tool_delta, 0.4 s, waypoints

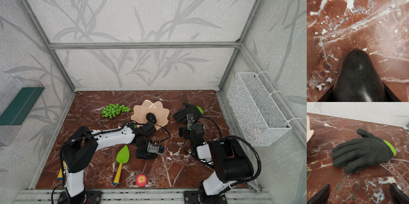R 212 822 504, 1 45 89, 99 -13 6, 94. L -38 858 339, 26 96 -6, -19 -1 -98, 60. Camera 886, -1 76 64, 100 1 0

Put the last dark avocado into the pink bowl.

R500500500 L504492454501516498479
